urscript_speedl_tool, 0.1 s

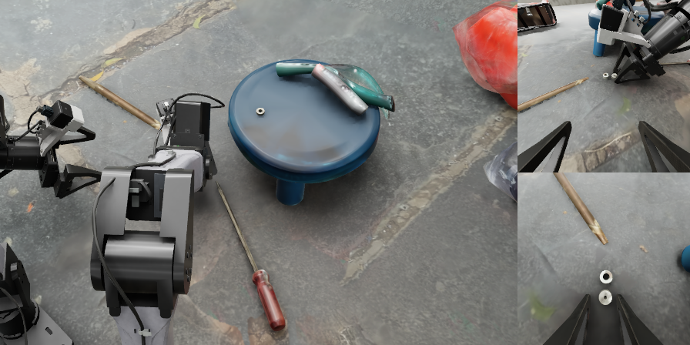R -146 842 608, -23 78 59, 93 -1 37, 36. L -295 798 595, 83 46 30, 34 0 -94, 92. Camera 856, 0 82 57, 100 0 0

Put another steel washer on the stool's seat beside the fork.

speedl(in_tool([0.000, 0.000, 0.000, 0.00, 0.00, 0.00]), a=5) # right
rq_move(155) # right
speedl(in_tool([0.000, 0.000, 0.000, 0.00, 0.00, 0.00]), a=5) # left
rq_move(0) # left
